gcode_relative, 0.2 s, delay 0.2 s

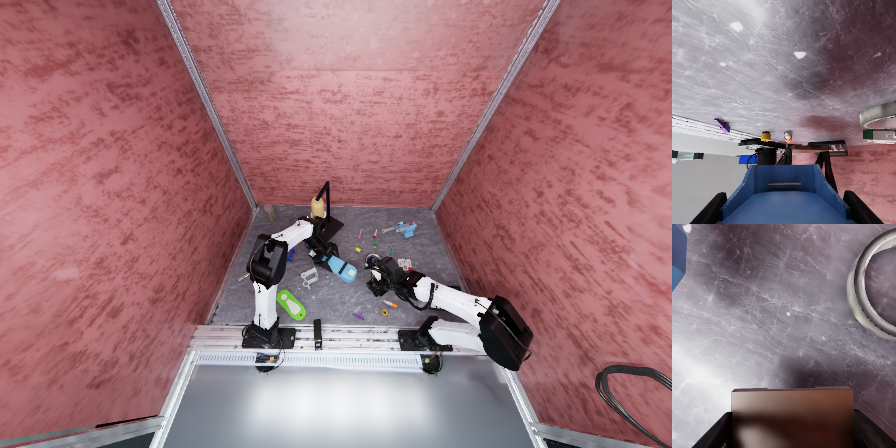R 214 -128 62, 38 30 -88, 60 -80 -1, 67. L 278 57 108, -36 -61 -70, 86 -50 0, 68. Camera -130 52 873, 64 0 -77, 1 -100 1

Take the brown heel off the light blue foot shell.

T1 G91 G1 X0.5 Y-1.1 Z-9.1 A0.1 B-0.2 C-0.6 S25.9
T2 G91 G1 X0.0 Y0.0 Z0.0 A0.0 B0.0 C0.0 S27.1
